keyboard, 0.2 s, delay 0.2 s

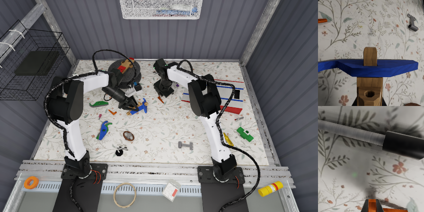R 1 796 617, -20 97 14, 68 24 -70, 9. L -123 742 494, 71 66 -23, 7 -39 -92, 22. Camera 818, -1 83 56, 100 1 0

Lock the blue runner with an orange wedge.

R> a5 r7 w7 i2 e1 j4 x9 L> d3 r2 w2 k5 q6 l2 x22
